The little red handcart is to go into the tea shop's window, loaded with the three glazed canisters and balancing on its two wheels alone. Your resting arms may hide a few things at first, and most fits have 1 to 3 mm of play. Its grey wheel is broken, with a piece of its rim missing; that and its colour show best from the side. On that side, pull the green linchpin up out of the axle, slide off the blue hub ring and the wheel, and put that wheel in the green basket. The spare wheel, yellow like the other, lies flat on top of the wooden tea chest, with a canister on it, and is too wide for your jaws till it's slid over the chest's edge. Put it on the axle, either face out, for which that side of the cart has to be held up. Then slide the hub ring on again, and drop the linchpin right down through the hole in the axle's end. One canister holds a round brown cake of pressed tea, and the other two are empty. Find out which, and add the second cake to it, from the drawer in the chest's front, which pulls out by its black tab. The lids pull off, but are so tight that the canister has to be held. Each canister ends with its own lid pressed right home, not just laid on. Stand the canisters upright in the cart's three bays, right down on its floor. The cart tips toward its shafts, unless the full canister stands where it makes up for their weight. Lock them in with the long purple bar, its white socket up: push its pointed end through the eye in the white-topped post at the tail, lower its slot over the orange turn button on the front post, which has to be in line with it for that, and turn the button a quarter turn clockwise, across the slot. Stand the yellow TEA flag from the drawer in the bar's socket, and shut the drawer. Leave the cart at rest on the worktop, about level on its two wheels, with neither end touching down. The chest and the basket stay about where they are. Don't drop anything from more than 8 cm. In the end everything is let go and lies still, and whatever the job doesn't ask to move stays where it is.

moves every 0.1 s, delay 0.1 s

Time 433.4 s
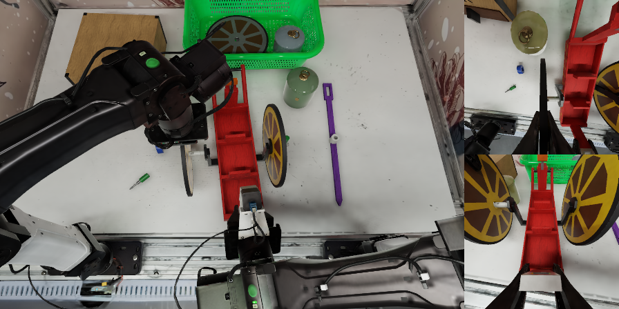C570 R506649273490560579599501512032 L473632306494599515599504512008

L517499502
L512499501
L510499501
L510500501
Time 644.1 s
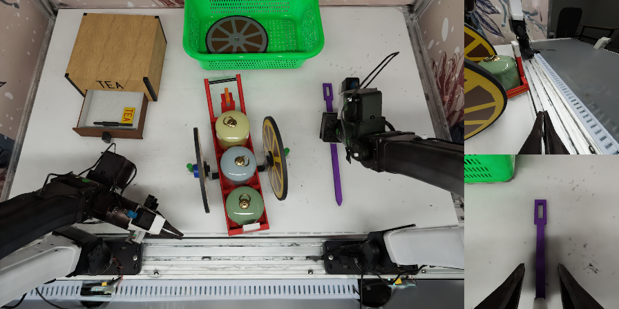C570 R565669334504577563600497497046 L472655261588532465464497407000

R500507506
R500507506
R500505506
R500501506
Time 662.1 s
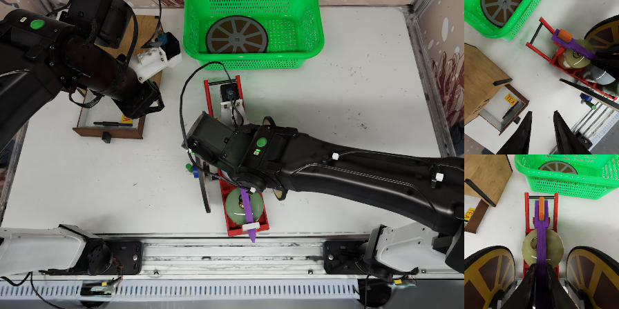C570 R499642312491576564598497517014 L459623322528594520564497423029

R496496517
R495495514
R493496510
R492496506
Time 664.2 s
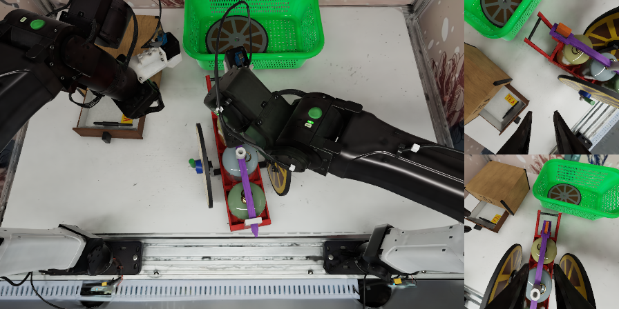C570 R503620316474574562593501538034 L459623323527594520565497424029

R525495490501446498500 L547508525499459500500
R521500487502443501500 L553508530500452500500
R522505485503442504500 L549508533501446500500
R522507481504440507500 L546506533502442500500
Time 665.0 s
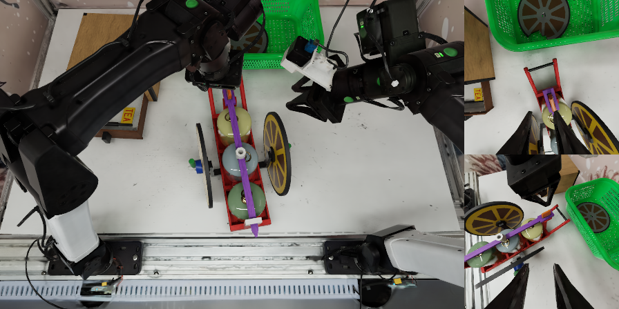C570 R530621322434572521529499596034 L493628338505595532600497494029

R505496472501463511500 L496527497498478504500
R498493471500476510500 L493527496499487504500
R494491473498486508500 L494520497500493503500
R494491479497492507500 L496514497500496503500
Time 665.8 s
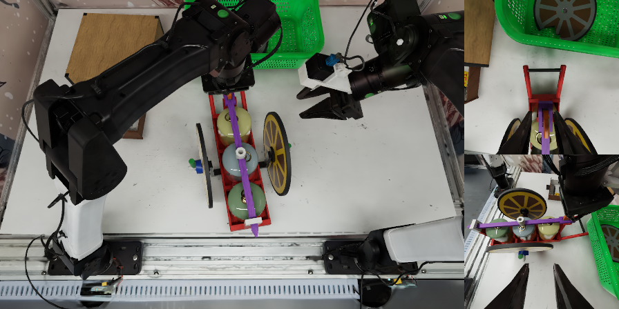C570 R533622318425566497492496600034 L494637339496595531598499517029

R499497494 L497503497
R500499497 L498503497
R500501498
R501503499 L500498500
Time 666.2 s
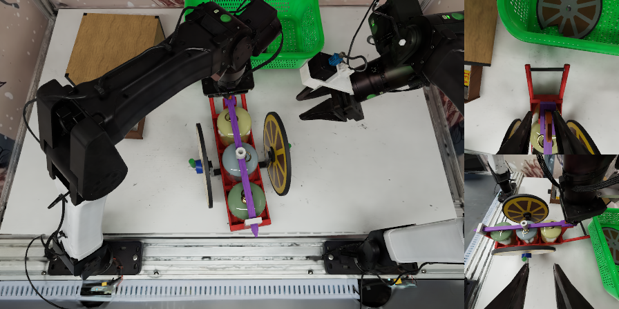C570 R533620316423564496492497600034 L493638339493595531598501518029

R501504499 L500498500
R501503500 L500498499
L500498499
L500498499
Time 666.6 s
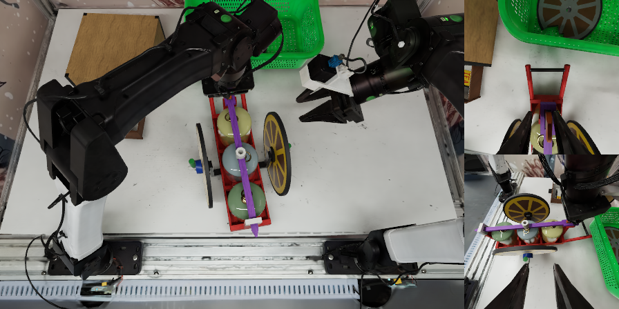C570 R533621316423564495492498600034 L493638339493595531598501518029

L500498500
L500498500
L500498500
L500498500
L500498500
L500498500
L500498500
L500498500
L500498500
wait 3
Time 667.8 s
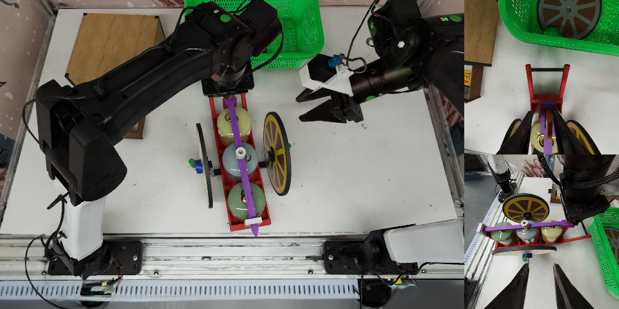C570 R533621316423564495492498600034 L493638339493595531598501518029

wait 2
L503499497498500499500
L506498494496500499500
L508497492495501499500
L510498491494501498500
L508504492495500499500
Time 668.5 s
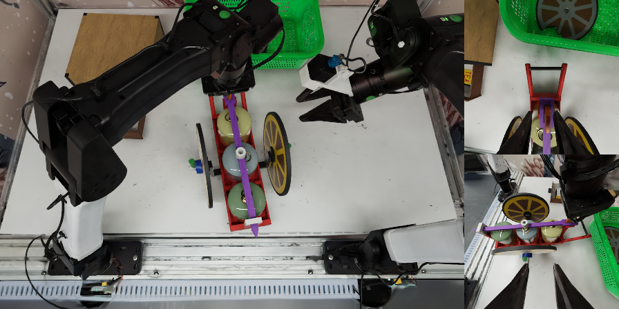C570 R533621316423564495492498600034 L494635338495595531598500517029

L505509493494500501500
L503511495495500501500
L503510497496500501500
L504511498496500501500
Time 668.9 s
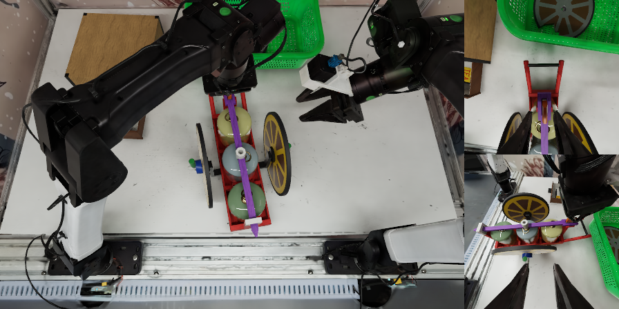C570 R533621316423564495492498600034 L495634337496596529599499517029

L503511498496499501500
L503511499497499501500
L502510499
L501506499
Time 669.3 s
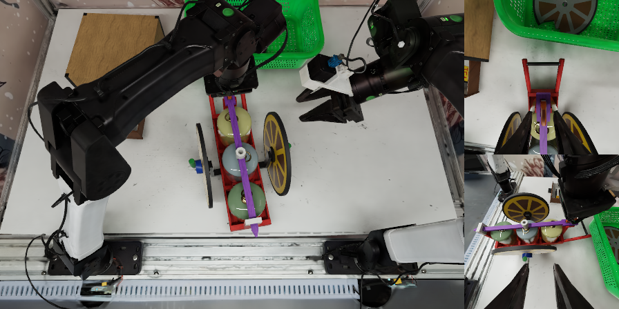C570 R533621316423564495492498600034 L496636336496596527598499518029

L501502499
hold
hold
hold
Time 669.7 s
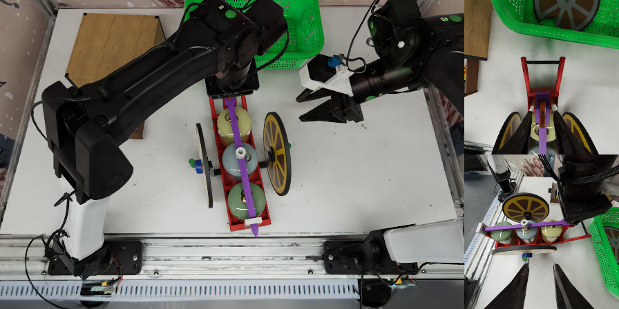C570 R533621316423564495492498600034 L496637336495596526598500518029

hold
L500501501500500501471
L500503501500501501471
L500502501500500501487
L499502501500501500494
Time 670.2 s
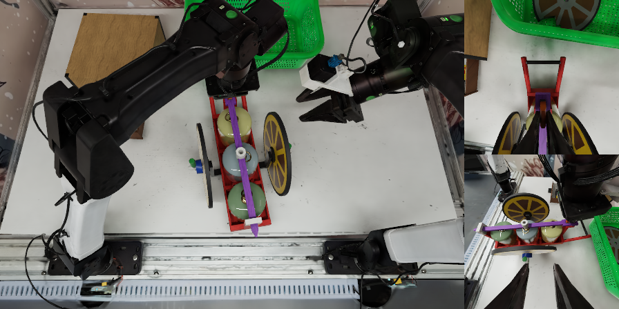C570 R533621316423564495492498600034 L496637336495596526598500518008

L499502501500500500494
L499502501500501500494
L499502501502514501494
L499503501503527501494
L499503501504539502494
L498498502505546502494
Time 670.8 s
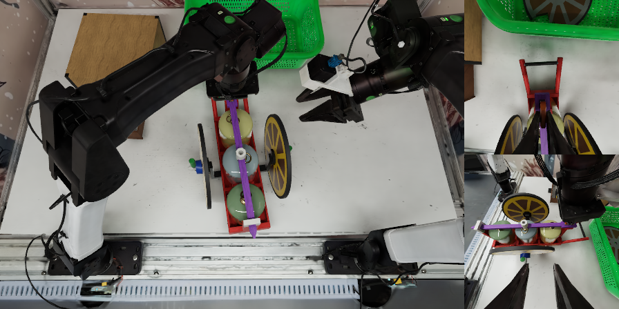C570 R533621316423564495492498600034 L497639335500597526600499506008

L497496505506549503494
L495494510507551502494
L494494511507551502494
L494494510507552502494
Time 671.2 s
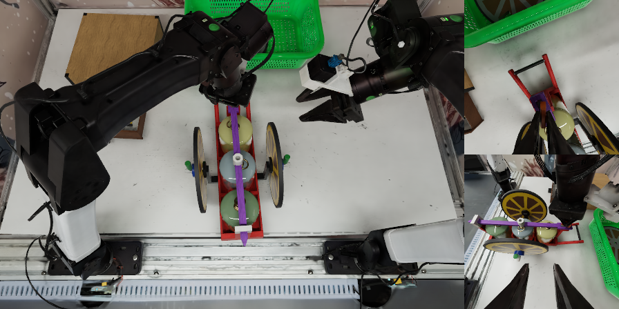C570 R533621316423564495492498600034 L497640334513597521592496462008

L495494509507552502494
L495494505507553502494
L495495503506554502494
L495495503506554502494
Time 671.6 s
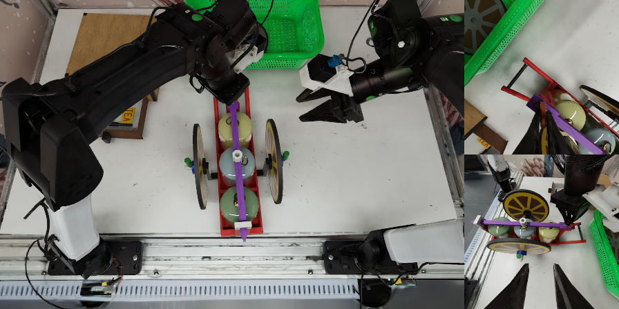C570 R533621316423564495492498600034 L497639337524596514565495424008

L495496503505549503494
L495499502503544503494
L494500499502531503494
L494502495500520503494
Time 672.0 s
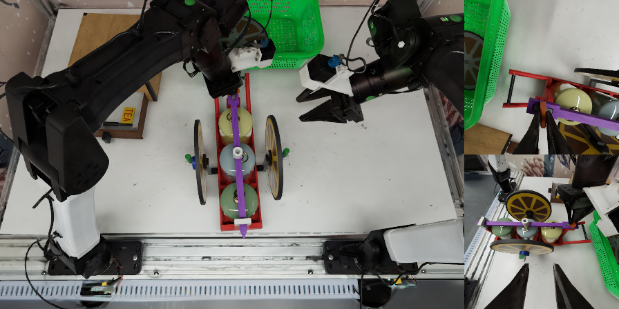C570 R533621316423564495492498600034 L498638339529595507527499404008

L493503495499512502494
L493503497499507502494
L494503499500504502494
L494503500500503502494
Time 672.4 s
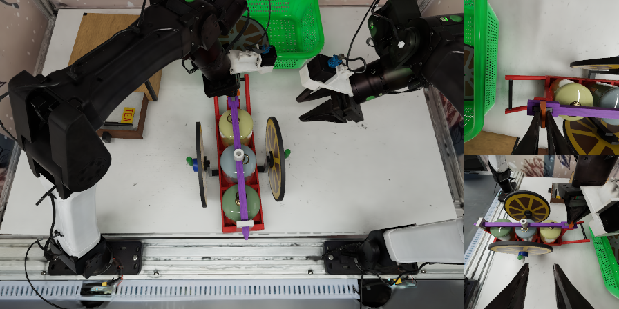C570 R533621316423564495492498600034 L498638338530595503516499401008

L495502501
L495502501
L496502501
L498502501
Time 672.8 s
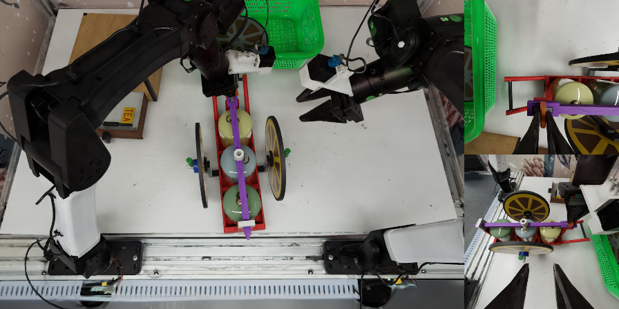C570 R533621316423564495492498600034 L497638338530595502513498401008

L499502501
L499502501
L499502501
L499502501
L499502501
L498502501
L498502501
L499502501
L499501501
L499501501
L499501501
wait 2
L499501504
L499500507
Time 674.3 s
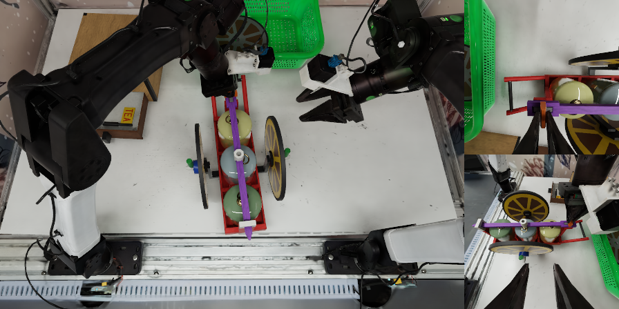C570 R533621316423564495492498600034 L497638338529596502513498401008

L498500510
L498499512
L498497511
L499496510
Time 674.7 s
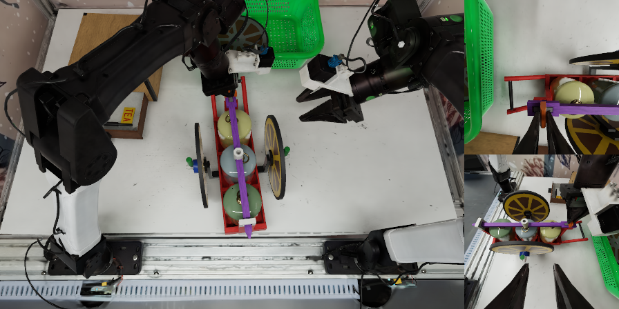C570 R533621316423564495492498600034 L496639339527596500514496401008

L500496508503501499520
L501496505503501499520
L504496503502502497515
L509489499500502493500
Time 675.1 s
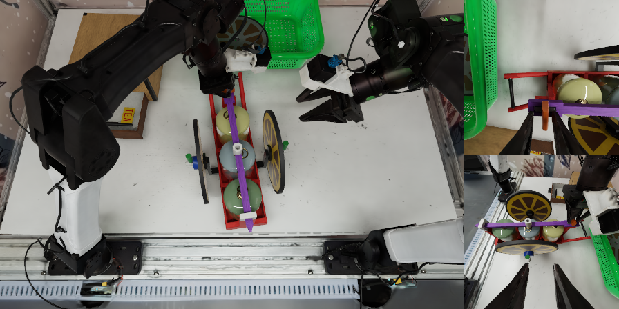C570 R533621316423564495492498600034 L493641342521598503515500401025

L510488498500502492500
L510488498500501492500
L509489498500501493500
L507489498500501494500
